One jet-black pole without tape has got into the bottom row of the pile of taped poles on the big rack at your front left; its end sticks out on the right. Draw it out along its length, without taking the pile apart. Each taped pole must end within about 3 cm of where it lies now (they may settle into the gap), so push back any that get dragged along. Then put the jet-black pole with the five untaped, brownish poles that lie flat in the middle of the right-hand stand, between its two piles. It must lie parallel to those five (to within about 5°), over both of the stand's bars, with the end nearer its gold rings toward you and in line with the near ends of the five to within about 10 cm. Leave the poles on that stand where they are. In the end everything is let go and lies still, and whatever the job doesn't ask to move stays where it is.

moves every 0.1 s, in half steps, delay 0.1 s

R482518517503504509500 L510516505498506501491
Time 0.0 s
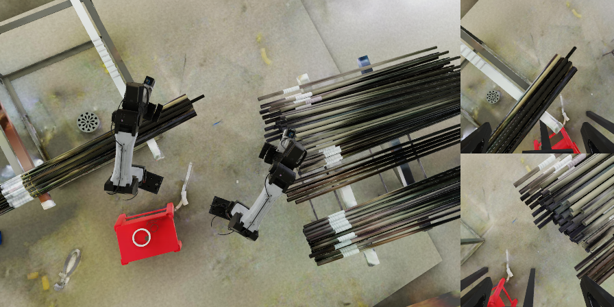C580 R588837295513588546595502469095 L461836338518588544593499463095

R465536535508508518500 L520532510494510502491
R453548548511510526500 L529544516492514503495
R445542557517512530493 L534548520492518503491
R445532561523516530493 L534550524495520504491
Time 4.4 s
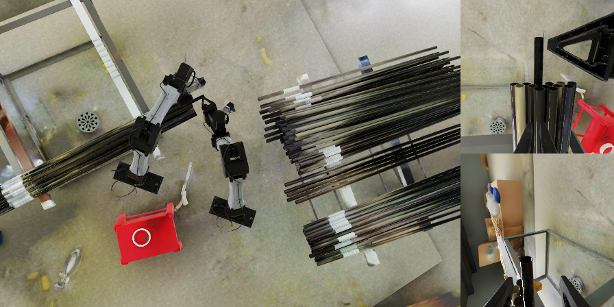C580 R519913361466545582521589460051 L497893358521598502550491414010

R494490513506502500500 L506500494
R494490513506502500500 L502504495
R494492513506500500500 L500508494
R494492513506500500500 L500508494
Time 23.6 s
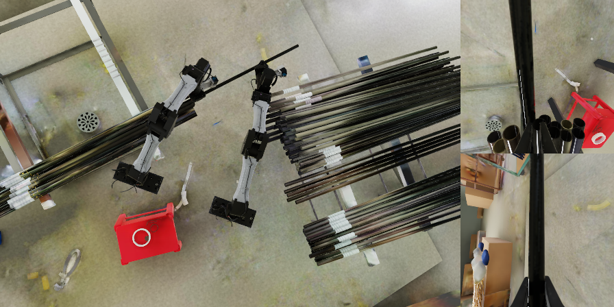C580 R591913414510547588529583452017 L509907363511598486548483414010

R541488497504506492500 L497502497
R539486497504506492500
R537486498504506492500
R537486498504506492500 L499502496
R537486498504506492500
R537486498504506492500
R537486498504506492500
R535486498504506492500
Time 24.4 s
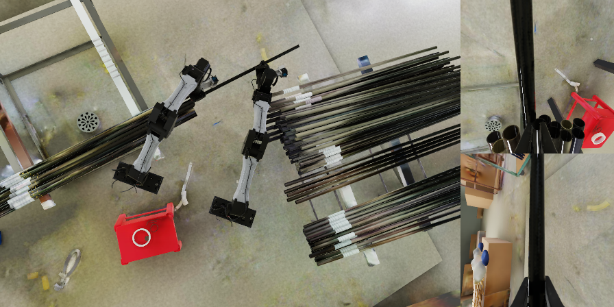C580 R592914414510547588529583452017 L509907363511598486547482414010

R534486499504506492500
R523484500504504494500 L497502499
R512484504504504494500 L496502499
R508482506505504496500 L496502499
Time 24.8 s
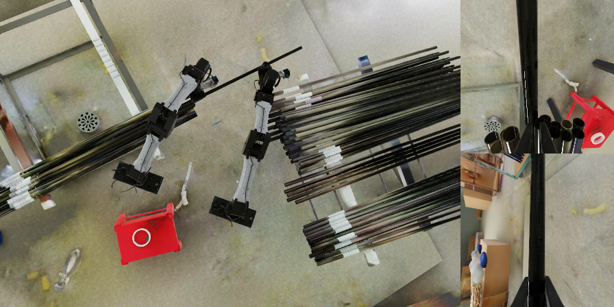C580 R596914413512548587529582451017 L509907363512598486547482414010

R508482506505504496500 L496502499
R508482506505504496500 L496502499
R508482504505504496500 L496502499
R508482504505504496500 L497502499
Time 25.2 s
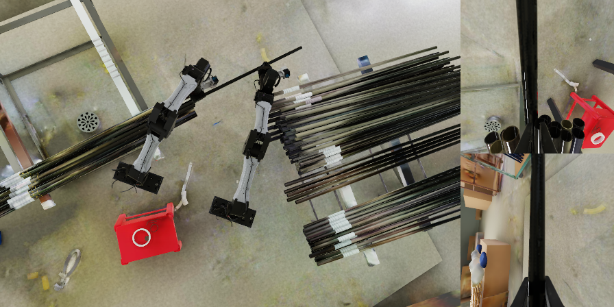C580 R596914413512548587529582451017 L509907363512598486547482414010

R508482504505504496500 L497502499
R508482504505504496500 L509498508496500499509
R508482504505504496500 L520496516491500499509
R508482504505502496500 L528496520488500496514
R500484506 L531496517489500493509
R489488506 L525500506491500492508
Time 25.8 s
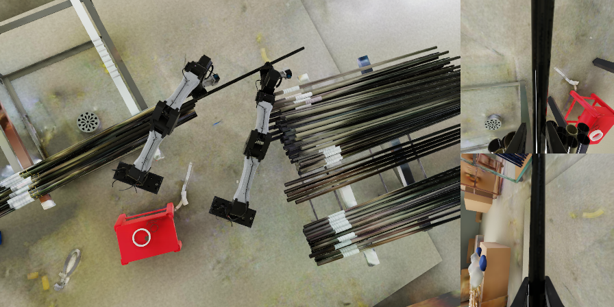C580 R599914413515547587529582451017 L510909366509598482548480414024

R479488507 L522504501495500491500
R477490508 L518510496495500491505
R477490508 L518514496497500491500
R477490508 L511514494497500491500
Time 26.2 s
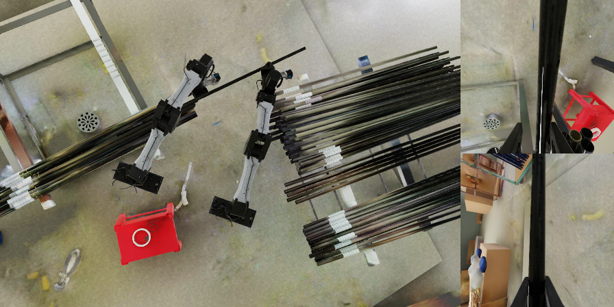C580 R600913413516546587530582451017 L511911366508598480548479415032

R477490508 L503514490497500491500
R477490508 L499504490499500490500
R477490508 L494488496505500490500
R475490508 L492470503509500489494
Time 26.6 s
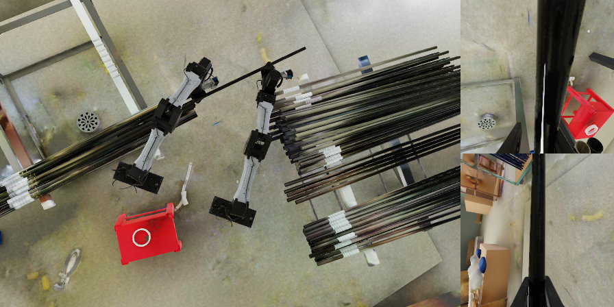C580 R600913413516546587530582451017 L509918362507596474548474416032

R475492507 L492458509513500487494
R475494507 L492460509511500488495
R475496507 L492464509511500488500
R475496507 L498466511509500490500
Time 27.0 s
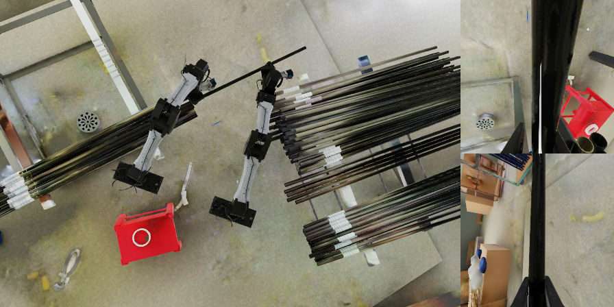C580 R600913413516546587530582451017 L506917360508597475548474416026

R475496507 L500468513509500490500
R475496507 L505470513508500491500
R475496507 L505470513508500491500
R475496507 L510470516505498484500
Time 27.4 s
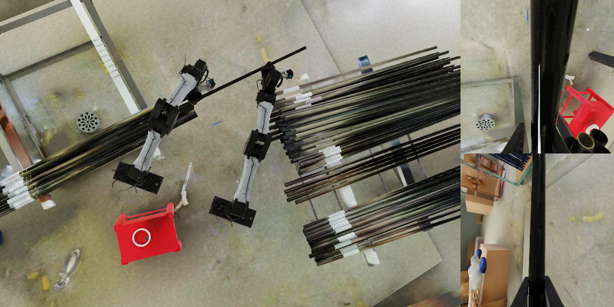C580 R600913413516546587530582451017 L506917360509597475548474416026

R475496507 L514470516500496477500
R477496506 L520468521495492466505
R476498504 L526470521492490458505
R476502504 L526472521493492462500
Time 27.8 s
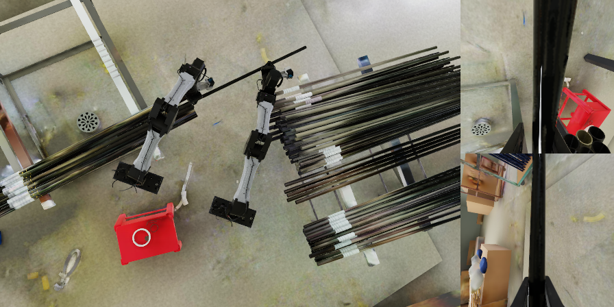C580 R600912413517545588530582452017 L506915361517595472548467418030

R476502504 L532476519494494464500
R475502502 L534480518495496468500
R475504502 L534480518499496471500
R475504502 L532480519502498476500
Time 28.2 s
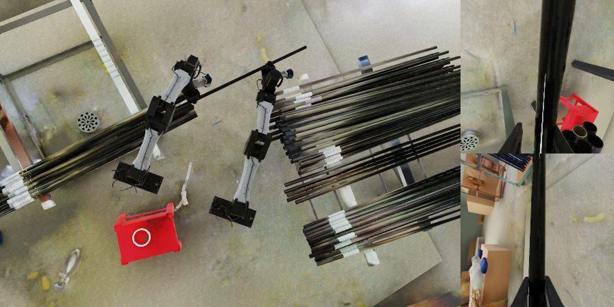C580 R600912413517545588530582452017 L506915361527591468547459422030

R475504502 L529482517504500480500
R475504502 L527484518504500482500
R475504502 L527484516505500484500
R480504503 L524484515505500484500
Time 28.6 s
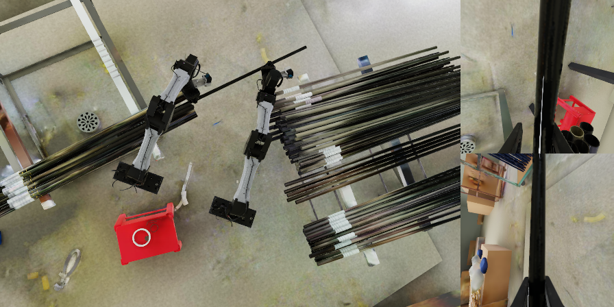C580 R600912413517545588530582452017 L507914362529590467546457422030

R484504501 L524484515506500485500
R485504501 L524484515506500485500
R485502501 L524484515506500485500
R485504501 L524484515506498485500
R485504501 L524484515506500485500
R484504501 L522484516506500485500
R485504501 L520486514506500487500
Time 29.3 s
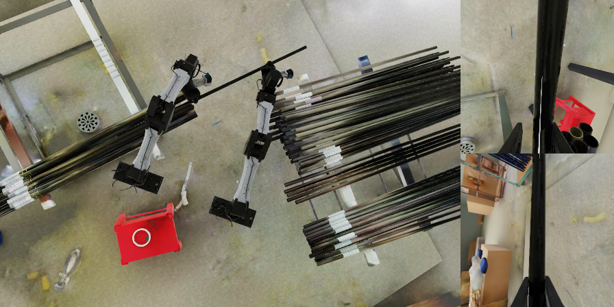C580 R600912413517545588530582452017 L507914362530590467546457422030

R485504501 L520486514506498487500
R484504501 L520486514504498488500
R485504501 L519486512504498488500
R484504501 L519486512504498488500
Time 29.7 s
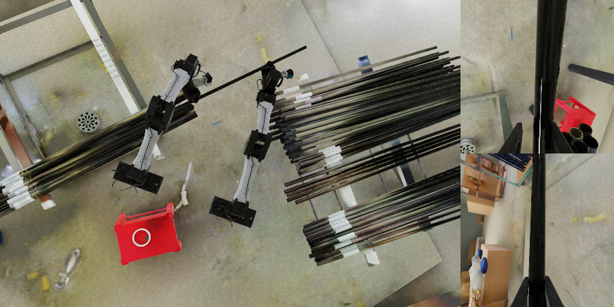C580 R600912413517545588530582452017 L508914362531590468545457422030

R484504501 L517486511504498488500
R485504501 L517486511504498488500
R485504501 L517486511505500490500
R485504501 L517486511505500490500
R484504501 L517486511505500490500
R485504501 L517486511505500490500
R485504501 L517486511505500490500
R485504501 L517486511505500490500
R485504501 L515488512503500490500
R487504500 L512488511504498492500
R487504500 L508492506502498495500
R487502500
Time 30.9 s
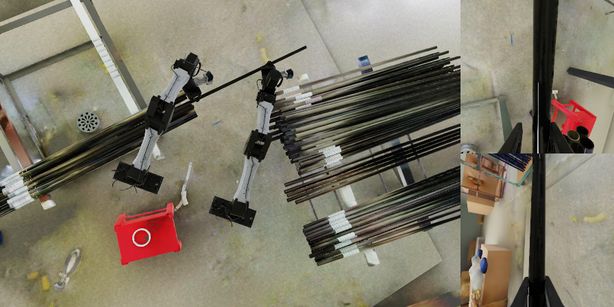C580 R600912413517545588530582452017 L510913364534589470544457421030

R487502500
R487500500
R488498502
R488494502
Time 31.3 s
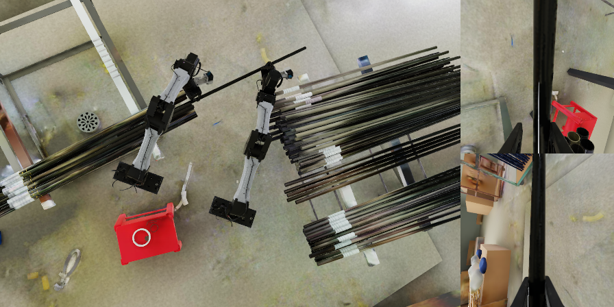C580 R600913413516546587530582451017 L510913364535589470543457421030

R488494502
R488494502
R488494502 L500494500
R489492504 L501494502
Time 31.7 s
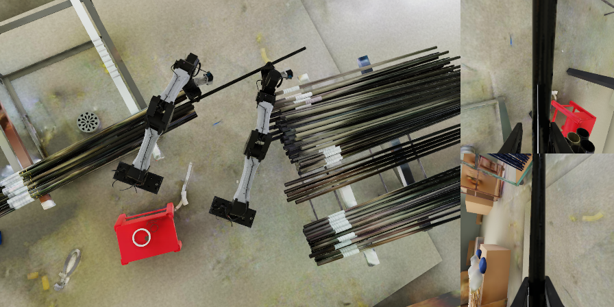C580 R600913413516546587530582451017 L510913363535589469544456422030

R489492504 L501494502
R489492504 L501494502
R489492504 L502496499
R489492504 L502496499
R489492504 L503496497
R491492503 L504496499
R492492503 L506494498
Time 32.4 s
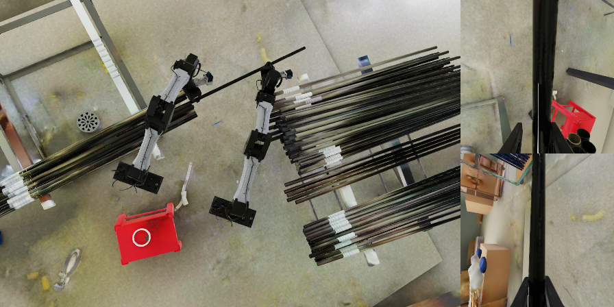C580 R599913413516546587530582452017 L510914363535588469544455422030

R498492501 L506492498
R501492502 L506494498
R500492500 L503492497502502499470
R501492502 L503492497503502501470
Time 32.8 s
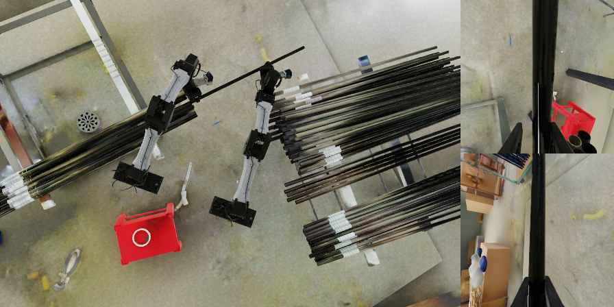C580 R598913413515546588530582452017 L511914362536587468544453423015

R503492501 L501494502505502502485
R501492502 L499496504505502502485
R501492502 L498496505505500502485
R503492501500500500540 L499496504505500502490
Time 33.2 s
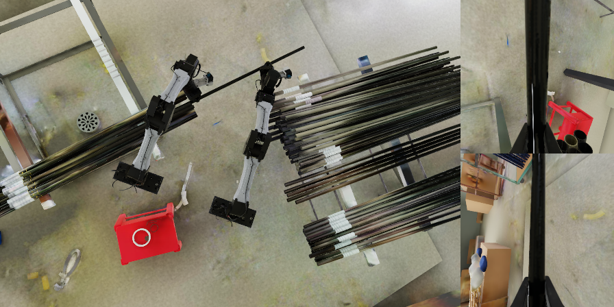C580 R598913413515546588530582452017 L511914362536587468543453423015

R503492501500500500540 L499496504505502502490
R504492501500502500540 L501494504505502502490
R508492499500504500525 L501494504505502502490
R512492498500504500517 L501494504505502502490
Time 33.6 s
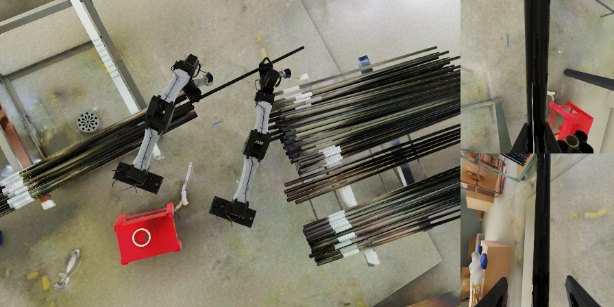C580 R597913414513546588531582452076 L511914362536587468543454423015

R514492497 L499494504505502502490
R514492497 L499494504505502502490
R514492497 L499494504
R514492497 L499494504
R512470492507506502500 L501494504
R512448485513506506500 L499494504
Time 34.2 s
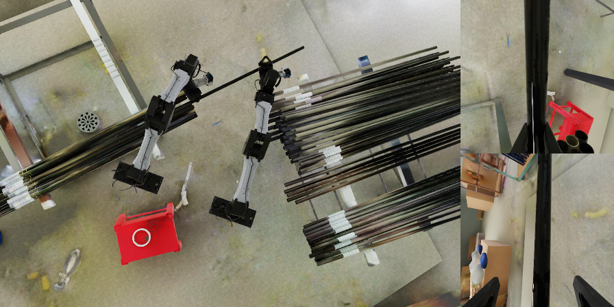C580 R597913413513546588531582453080 L511914362536588468543454423016

R507428464515508507500 L498492505
R506398456520512508500 L498492505
R508400468521512506500 L499492504
R491406474523512505491 L499492504
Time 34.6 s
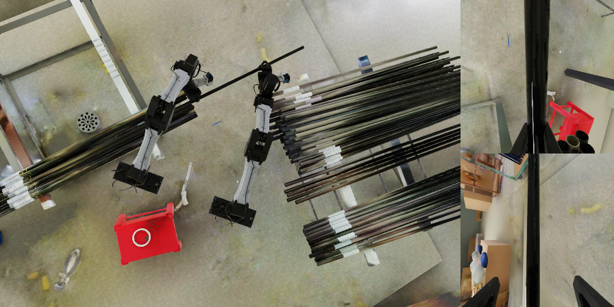C580 R595908405513546588528583452080 L510914362536588468544454423016

R471432470520514504491 L499492504
R456462458513514506495 L498492505
R442460461517514507486 L499492504
R443446464525516506486 L499492504
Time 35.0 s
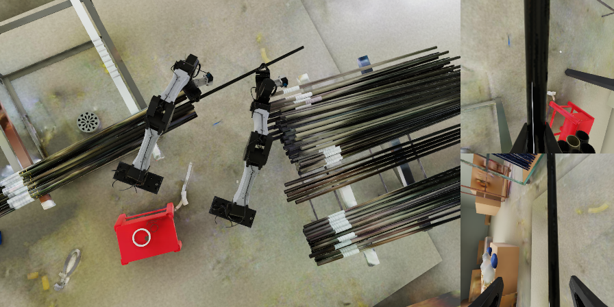C580 R587902400515541590526586456066 L510914362536588469544454422016

R452436464530520507492 L499492503
R457434460537526509500 L499492503
R457440455542530511500 L499492503
R464450455542530511500 L499492503
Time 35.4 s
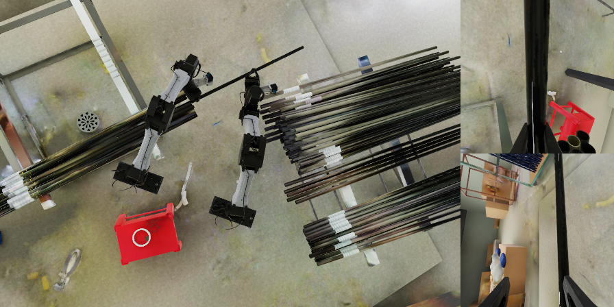C580 R575898393519532593522591465058 L510914362536588469544455422016

R467468452538530512494 L499492503
R470480449536530513494 L499492503
R470488443534532514500 L499492503
R486482458529526511500 L499492503
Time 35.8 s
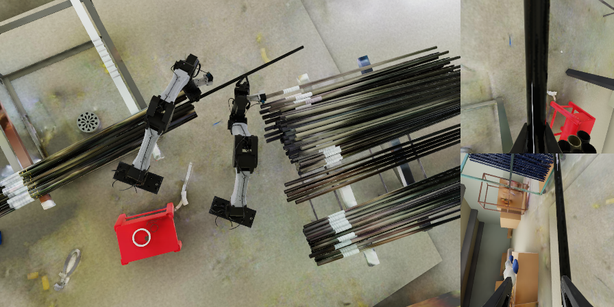C580 R565899385527521594516595475053 L510914363535588470544456422016

R484498465520520510500 L500494500
R485522467511518507500
R490534470504514505500
R479558465498512505500
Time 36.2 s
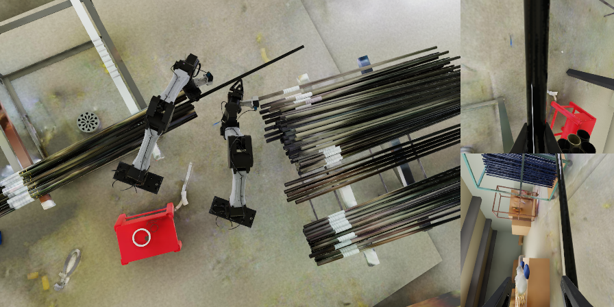C580 R560896381531513594513598483053 L510914363535589470544456422016

R472578461493510504500
R481582464489510506500
R474582473489508504500
R475568481491506503500
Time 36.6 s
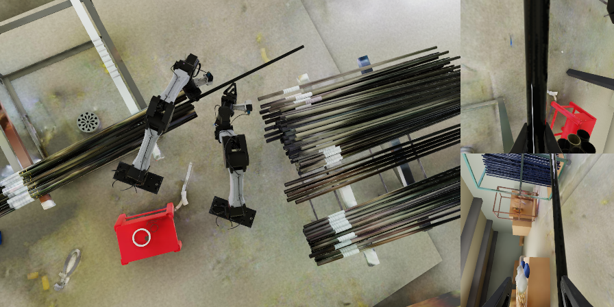C580 R553902378531513594512598482053 L510914363535589470544456422016

R472560486492506503500
R473558490492504503500
R480550492492506503500
R494542494494506502500
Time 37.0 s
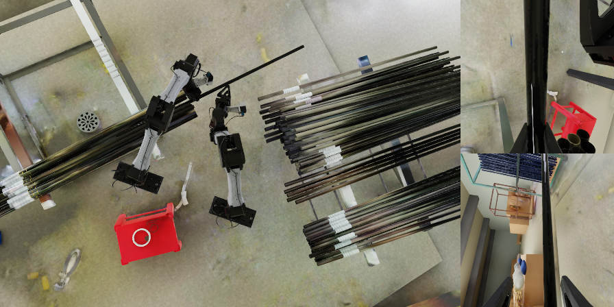C580 R546906377530515594512597481053 L510914363535589470544456422016

R499538496494506502500
R499538498494506502500
R496538499495506504500
R493540498495504504500
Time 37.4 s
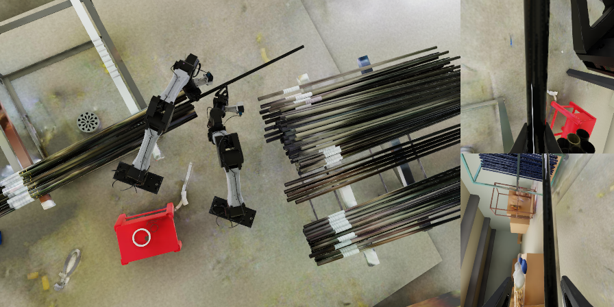C580 R544906377530514594512598482053 L510914363535589470544456422016

R490542497494504502500
R496542495494504502500
R502542495494506502500
R507538496494506502500
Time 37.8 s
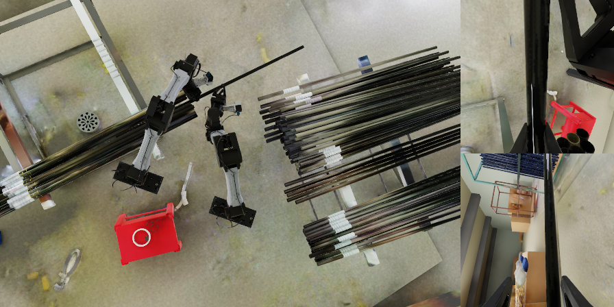C580 R542906378528514595512598482053 L510914363535589470544456422016

R511536494494506502500
R511536494494506502500
R511536494494506502500
R511536494494506502500
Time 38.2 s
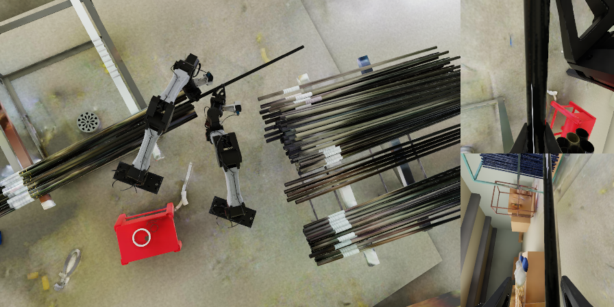C580 R542906378529514595512598482053 L510913363535589470544456422016

R511536494494506502500
R511536494494506502500
R509532495494506502500
R507522496
R504508499
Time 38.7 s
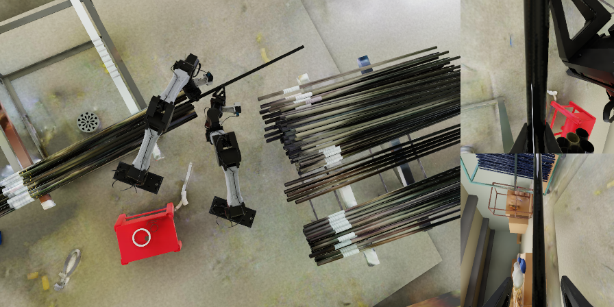C580 R542910377531516594511597480053 L510913363535589470544456422016

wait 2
R502504499
R502504499
R502504499
R502504499
R502504499
R502504499
R502504499
R502504499
hold
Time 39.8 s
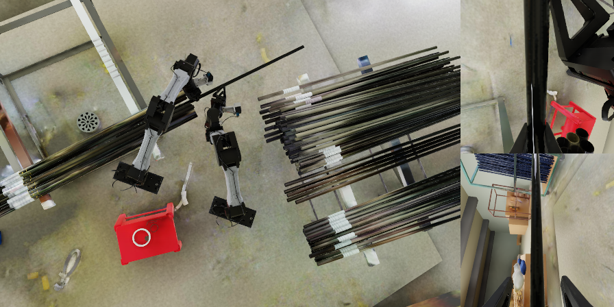C580 R543910377531516594510597480053 L510913363535589470544456422016

hold
hold
hold
hold
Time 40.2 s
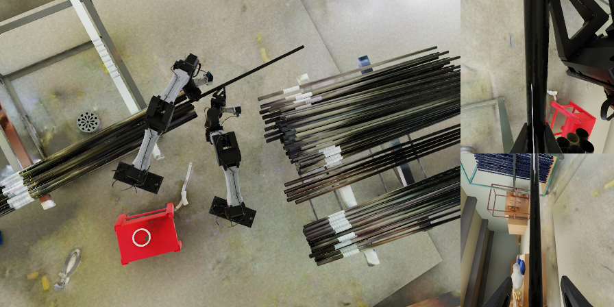C580 R543911377531516594510597479053 L510913363535589470544456422016

R495500510499500498489
R491502518501500497489
R488502521501500497494
R488508515499498496492
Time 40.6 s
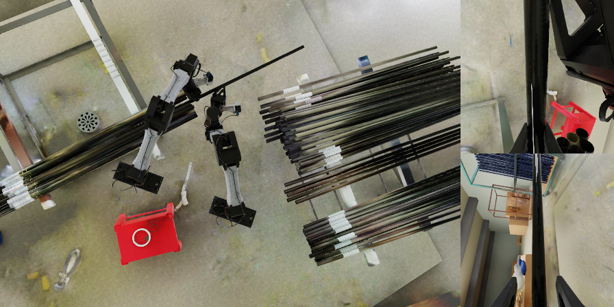C580 R542910380532515594510598481043 L510913363535589470544456422016

R487510511497498497492
R485508512497498497495
R483506512
R484506510
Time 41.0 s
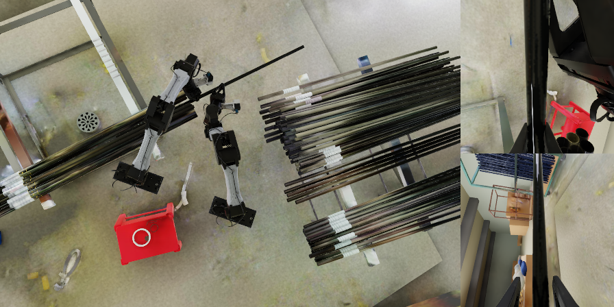C580 R541910382532515594510598481035 L510913363535589470544456422016

R486508509
R489508506498498494475
R490508501498498494475
R491504499499498496487
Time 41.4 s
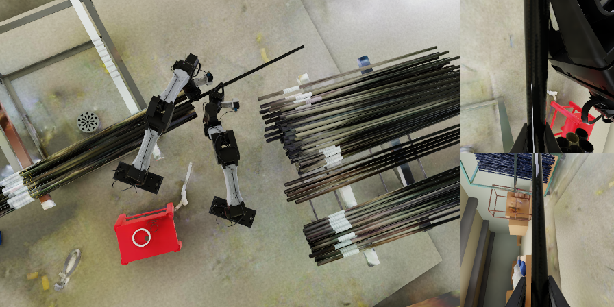C580 R541912383532516593511597480017 L510913363535589470544456422016

R490498501501498496494
R490498501501498496494
R490498501501498496494
R490498501501498496504
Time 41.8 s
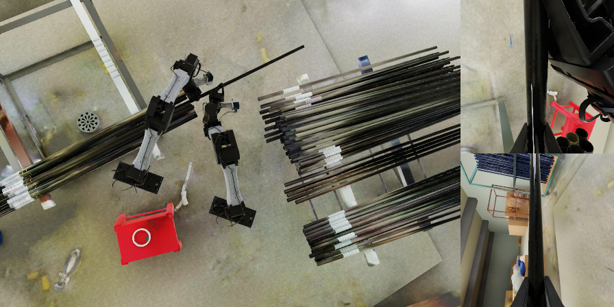C580 R541912383532516593511597480017 L510913363535589470544456422016

R490498501
R489498499
R489498499
R491500499
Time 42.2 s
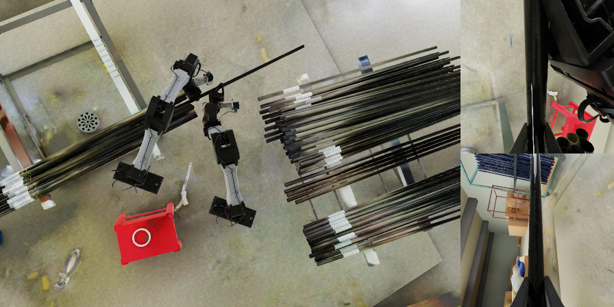C580 R541912383533515593511597480017 L510913363535589470544456421016

R491498499
R489498499
R491500499
R489498499
R491498499
R489498499
R489498499
R489498499
R491498499
R489498499
R491498499
R491498499
R491498499
R491500499
R491498499
R491498499
R491498499
R491498499
R491498499
R491500499
R492500501 L499502498500500500515
R492498501 L499502498500498500515
R494498500 L499502498500500500513
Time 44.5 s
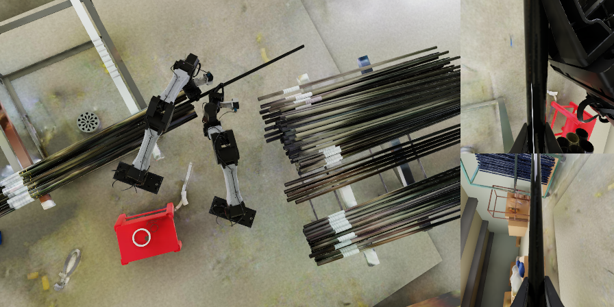C580 R540912383532515593513597480017 L510913363535589470544456422029

hold
R511500502 L501498504
R513500502 L501498504
R513500502 L487480513503498503500
R513500502 L474464522505498509500
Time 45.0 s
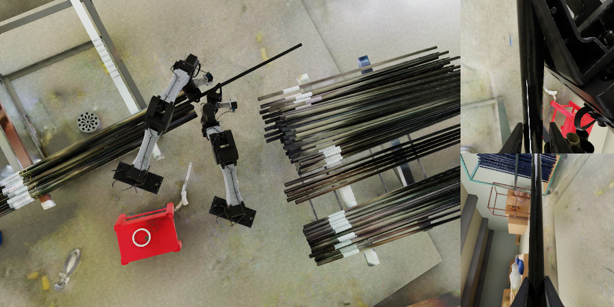C580 R538911383532515594514597480017 L510914362535588469544455422029

R511500502 L471460531514498516495
R511502502499500503500 L470466536523500524495
R511508502496498501500 L470482517526502533488
R510514505491496499500 L475486502530504538491
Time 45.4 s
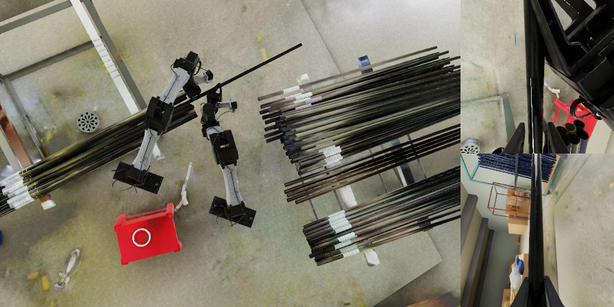C580 R538911383532515594514597480017 L508910365530591473546461420023

R530516515486496496500 L485486488527506535489
R549518526483496493500 L497490486525508530493
R567516536478496493500 L496496501522504520500
R591514543477500489500 L488500515517500513500
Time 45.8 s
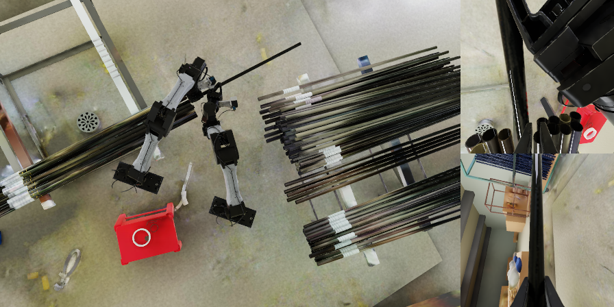C580 R540912385528518594516596477017 L508907359514597480546475415010

R602514543477502489500 L486500522514498510500
R600514540477502489500 L486498526513496506500
R593520538475502489500 L487496524510496505500
R588524535473500490500 L489496523510498505500
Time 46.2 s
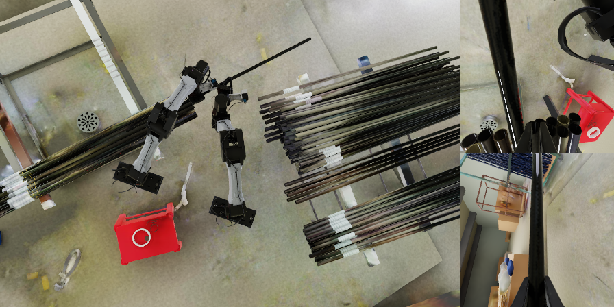C580 R553912393530524592520593470017 L508908359512597481546478414010

R590526535473502490500 L489496523510498505500
R594526533473502490500 L489496523510498503500
R598522534475502489500 L488496521510498503500
R598520534475502489500 L490496520510498503500
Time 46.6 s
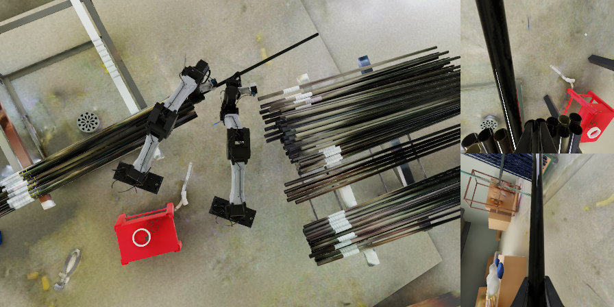C580 R564913400530530590525589462017 L508908359511598481546478414010

R600518531477502489490 L490496520510498503500
R601514531479502488490 L490496520510498503500
R580514519482502491490 L490496520510498503500
R582514516485504493490 L490496520510498503500
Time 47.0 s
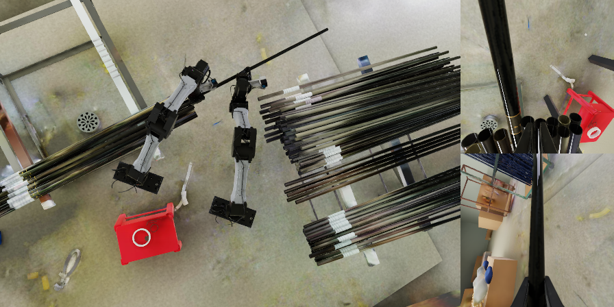C580 R577913406533534588530584456017 L508908359511598482546479414010

R584510518485504494490 L490496520510498503500
R580504519490504497490 L493494515507498502500
R590490516492508496490 L499494515506498500500
R601482510496512493490 L505494513508498497500
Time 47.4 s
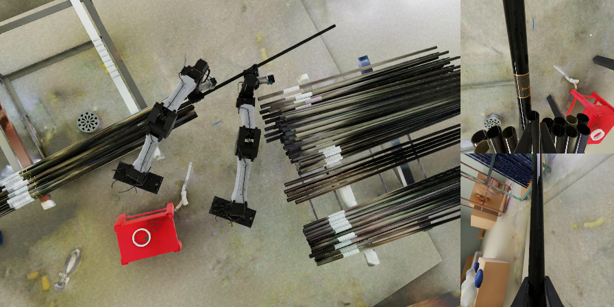C580 R586914410534537587534581452017 L507908361510598484547481414010

R597476511497512492490 L507494514507498496500
R596468497495516491490 L510482516512498492500
R597462482492518490490 L510470511514498491500
R590462473490520491490 L510464509515498488500
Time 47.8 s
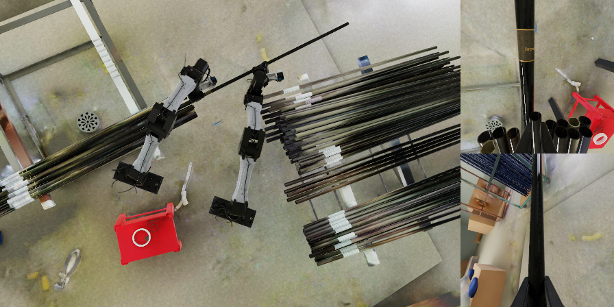C580 R597910412540535585537579450017 L507907362512599488547484413010

R603442462491524486490 L501444504516500484500
R618410455492528484490 L492430494517504482500
R629382450494530481490 L463418485514504480505
R605380460499526485490 L471438491511504482505
